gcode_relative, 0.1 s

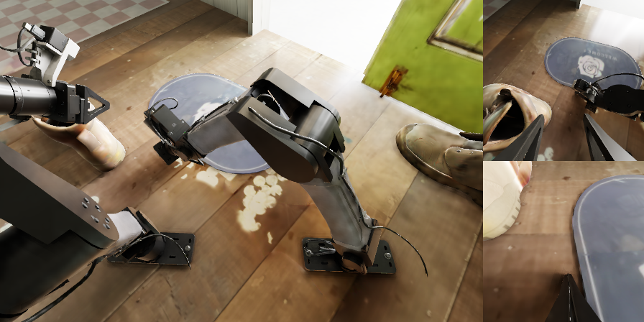R 295 249 14, 48 53 -70, 75 -67 0, 0. L 244 333 238, 67 -20 -71, -28 -96 1, 58. Camera -81 -4 546, 52 5 -85, 4 -100 -3

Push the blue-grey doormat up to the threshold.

T1 G91 G1 X-0.1 Y-0.1 Z-1.5
